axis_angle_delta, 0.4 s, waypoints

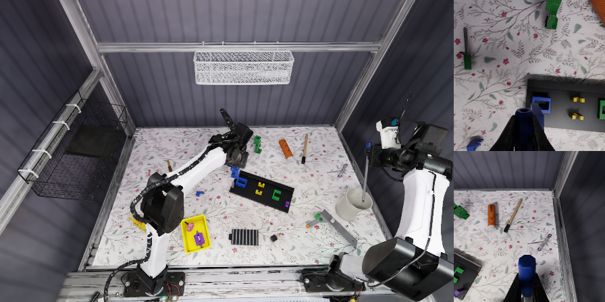R 330 -429 301, 76 -1 -65, 0 -100 1, 14. L 409 15 157, 47 -14 -87, -32 -95 -2, 18. Camera -123 62 872, 63 -1 -78, -2 -100 0

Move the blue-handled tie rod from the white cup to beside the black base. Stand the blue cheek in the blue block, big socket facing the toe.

right position: -3.6 6.4 -1.9; rotation: -0.11 0.19 0.97 14.7; gripper: 0.0
left position: -0.4 -3.0 -2.4; rotation: -0.20 -0.20 -0.96 5.4; gripper: 0.0
